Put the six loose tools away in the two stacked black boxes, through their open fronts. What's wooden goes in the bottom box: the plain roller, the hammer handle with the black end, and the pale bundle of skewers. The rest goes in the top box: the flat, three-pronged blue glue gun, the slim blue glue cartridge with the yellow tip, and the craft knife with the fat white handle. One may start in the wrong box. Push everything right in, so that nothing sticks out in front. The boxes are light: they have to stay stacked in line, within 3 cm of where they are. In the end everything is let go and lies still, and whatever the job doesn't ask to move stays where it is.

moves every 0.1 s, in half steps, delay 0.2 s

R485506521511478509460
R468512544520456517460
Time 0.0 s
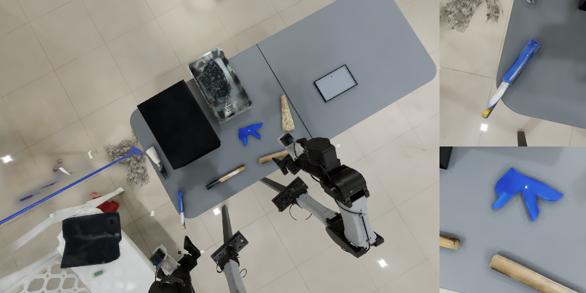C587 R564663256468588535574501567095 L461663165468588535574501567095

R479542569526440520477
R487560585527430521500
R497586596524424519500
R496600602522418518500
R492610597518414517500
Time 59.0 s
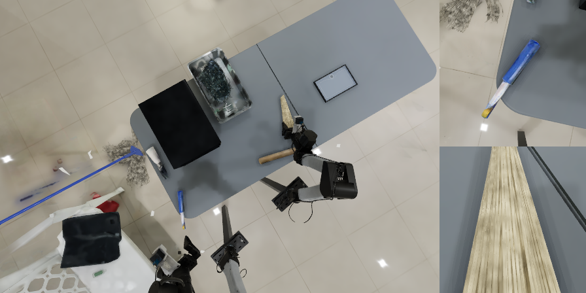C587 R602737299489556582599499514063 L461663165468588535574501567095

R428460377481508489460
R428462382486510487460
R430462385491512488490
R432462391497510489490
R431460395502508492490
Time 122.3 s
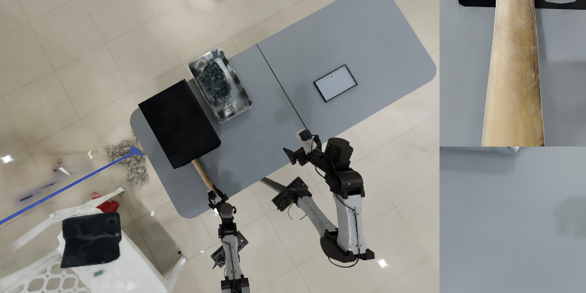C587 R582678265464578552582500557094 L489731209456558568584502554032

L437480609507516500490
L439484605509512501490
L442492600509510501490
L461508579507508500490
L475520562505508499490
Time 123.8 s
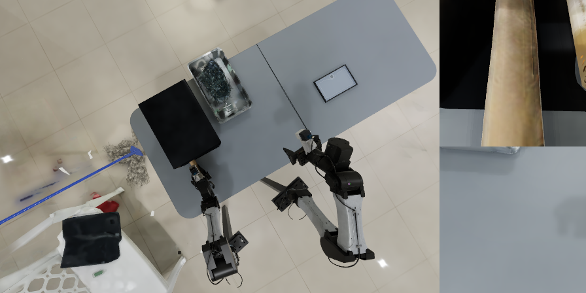C587 R582678265464578552582500557094 L468737236458557571587502550055

L503508499
L502510497
L498480503515500506515
L495450513533500515515
L503450499542502520508
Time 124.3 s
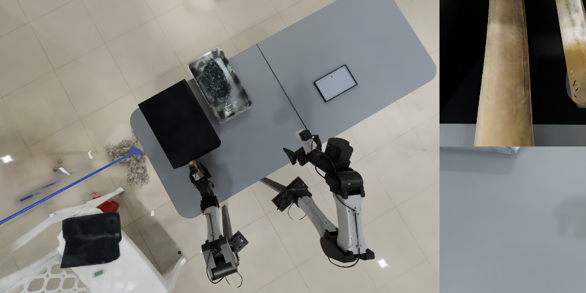C587 R582678265464578552582500557094 L468736238459555573587500549059

L509460484542502522500
L515484470533502519500
L517494466529502517500
L516504472519502511486
L517512475509502508486
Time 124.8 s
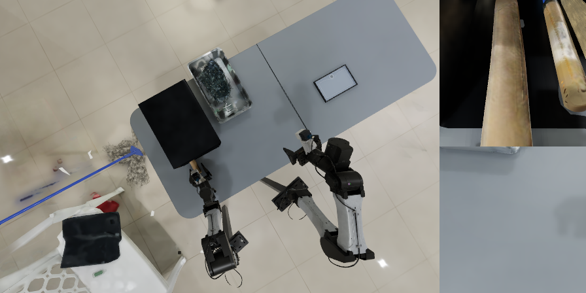C587 R582678265464578552582500557094 L469734235456537582588499548070

L513504486506502506492
L511496493504500505500
L509494496
L507498495
L507502492
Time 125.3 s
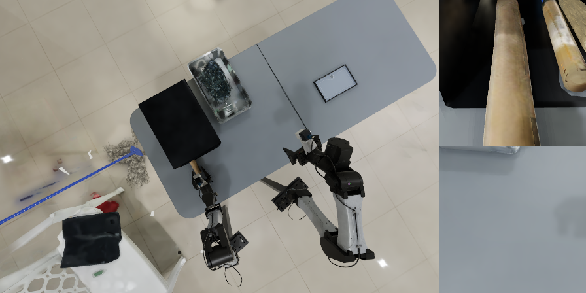C587 R582678265464578552582500557094 L470736232455531584588500547056

L507504492
L507504492
L506502497
hold
hold
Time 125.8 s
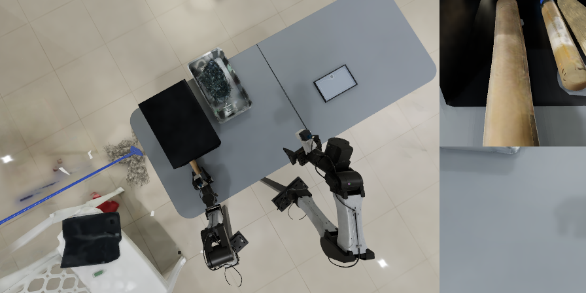C587 R582678265464578552582500557094 L471736231455531584588500547056

hold
hold
hold
hold
L502498492500496500500
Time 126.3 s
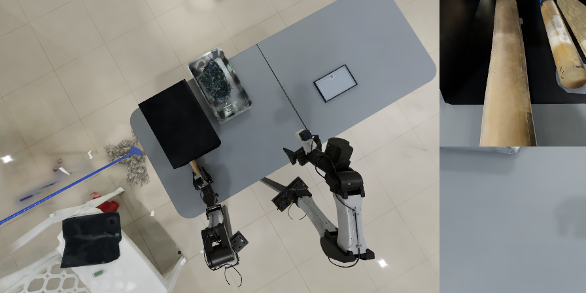C587 R582678265464578552582500557094 L471736231455531584588500547056

L506500482500492500500
L505498484501494498500
L501492494503496499500
L496486502505496499460
L495484504507496500460
L497484505505498499462
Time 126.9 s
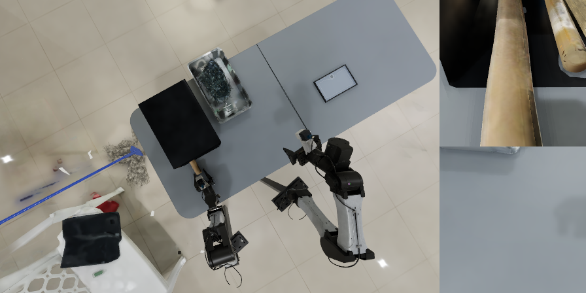C587 R582678265464578552582500557094 L472738228453533582587502549047

L497484505505498499469
L497486505505498499469
L497486505505498499469
L497474505506500501490
L497464505505500503490
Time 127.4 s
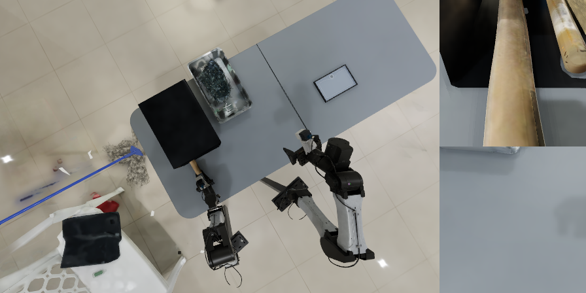C587 R582678265464578552582500557094 L472738228453533582587501550032

L492458518507500504490
L487456530509502505490
L477472547507502504490
L469482561507502504490
L466494566505502503490
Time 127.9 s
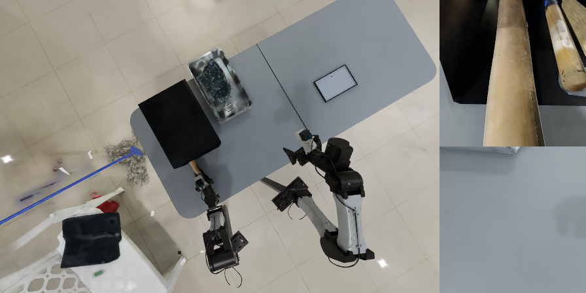C587 R582678265464578552582500557094 L471733231452530582587500550032

L464514562
L463536555495502501490
L463542555495502501490
L466534550
L470526543499504502490
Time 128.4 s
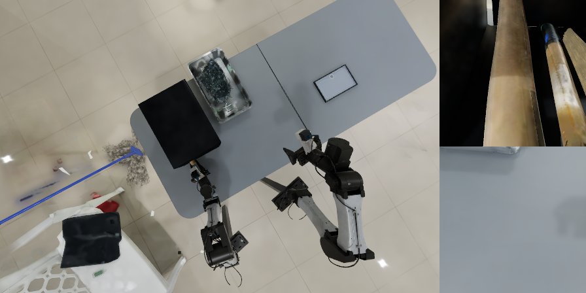C587 R582678265464578552582500557094 L465729244450524583586499551032

L480520526
L487520514
L494520506495504501490
L495520504495504501490
L495520504495504501490
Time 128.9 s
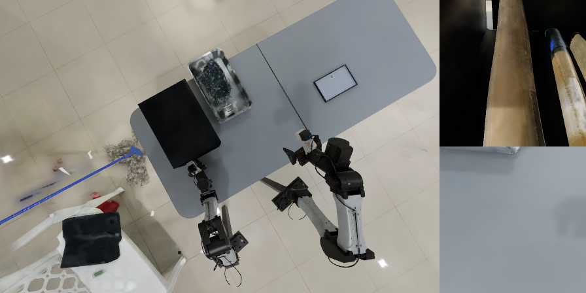C587 R582678265464578552582500557094 L461731250450523583585499552032

L495520504495504501490
L496520502495504501490
L498520499495504501490
L501520498496502500490
L502520497494502499490
L502520497494500499490
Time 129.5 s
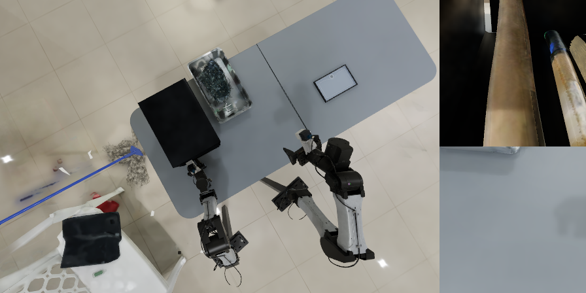C587 R582678265464578552582500557094 L461731251451522584586499551032

L503520495492500498490
L503520495494500499490
L503518495494500499490
L503518495494500499490
L503518495492500498490
L503518495492500498490
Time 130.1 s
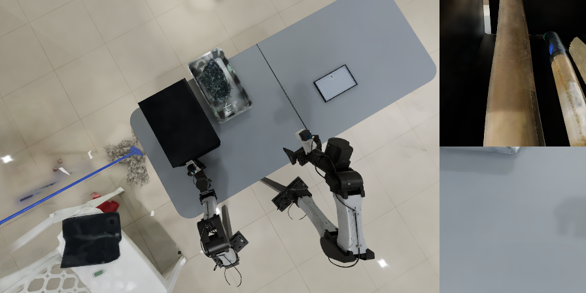C587 R582678265464578552582500557094 L461731251451521585586499550032

L507514488494500499490
L510512483
L509516480494500499490
L511516481495500497490
L506496494
L501476505512500503490
L498476511512500503490
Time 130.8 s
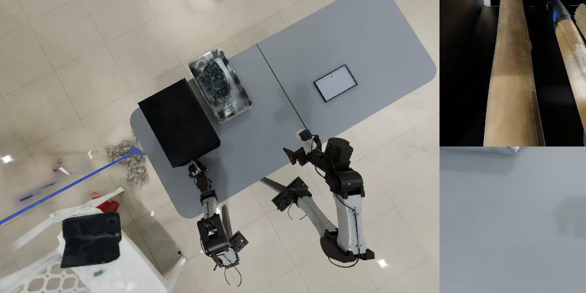C587 R582678265464578552582500557094 L462737248452529583587502550032

L496476514512500503490
L495476513511500504490
L495478509510498503490
L497478505510498503490
L495478504510498503490
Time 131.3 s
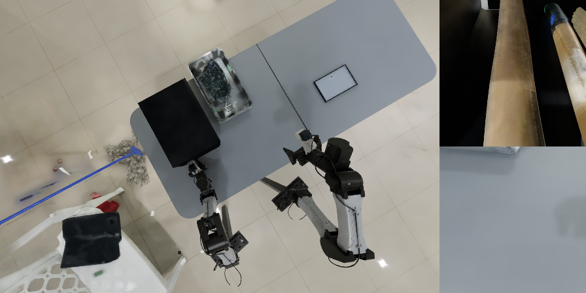C587 R582678265464578552582500557094 L462737249452528583587501549032

L495478504510498503490
L495478504510498503490
L496478502510498503490
L498480503508498502490
L498480503508498502490
L498482503506498501490
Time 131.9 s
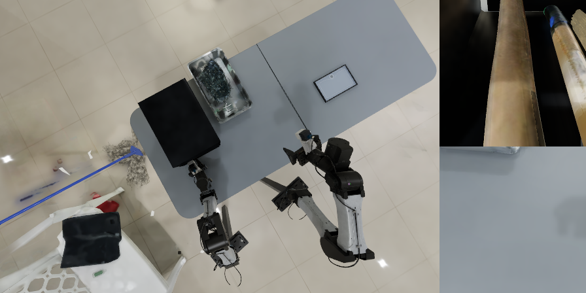C587 R582678265464578552582500557094 L462737249452527584587501549032

L498482503506500501490
L498482503506500501490
L500482504506500501490
L498482503506498501490
L498482503506498501490
L498486503
L499488502
L501490503
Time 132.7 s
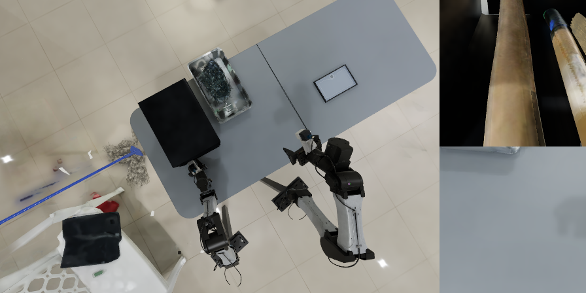C587 R582678265464578552582500557094 L461736249452525584587501549032

L501492503
L502494501
L501494503
L501494503
L499494502
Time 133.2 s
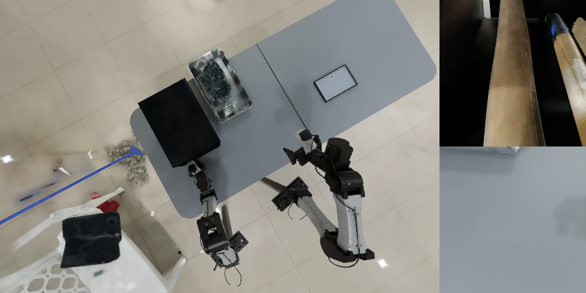C587 R582678265464578552582500557094 L461736249451524584586501550032

L499494502
L499494502
L501494503500502500514
L501494503500502500510
L502494501500502500509
hold
L503504499
L503506499
L510498483500500500500
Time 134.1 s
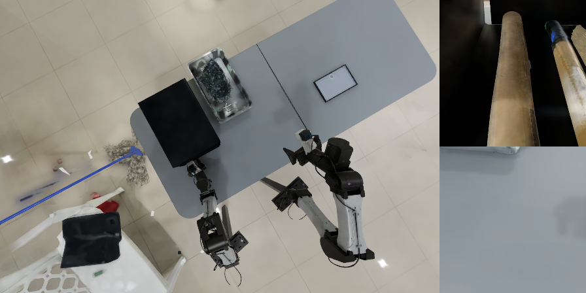C587 R582678265464578552582500557094 L461734250451522584586500550042

L517488466502498501500
L536508422489496496500
L548526389476494490500
L559518386466492487540
L558504397461490484540
